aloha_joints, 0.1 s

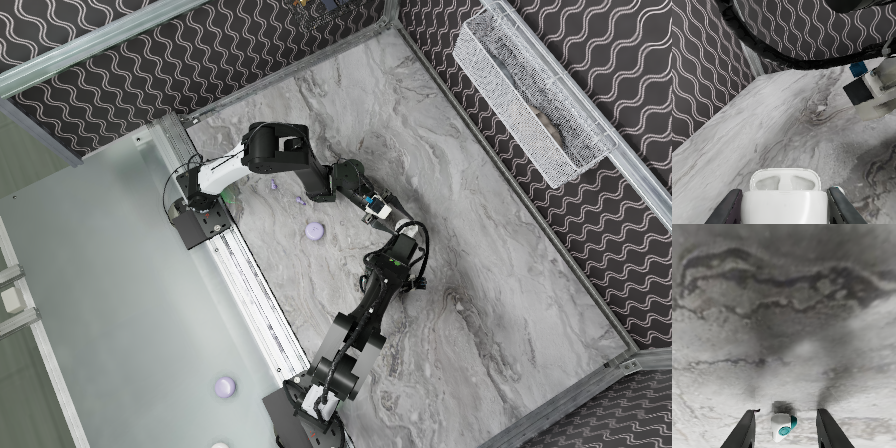R joints 32 109 67 -45 -8 64, 279 -107 18, -3 16 -99, -54 -83 -11, 35. L joints -28 132 55 75 41 19, 406 -28 83, 37 -93 -5, -89 -34 -29, 49. Camera 84 -261 1238, 15 26 -95, 87 -50 0
[-0.493, 2.309, 0.968, 1.301, 0.719, 0.324, 0.54, 0.560, 1.901, 1.176, -0.787, -0.145, 1.122, 0.39]

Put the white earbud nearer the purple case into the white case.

[-0.493, 2.309, 0.968, 1.301, 0.719, 0.324, 0.06, 0.564, 1.895, 1.169, -0.777, -0.145, 1.125, 0.33]
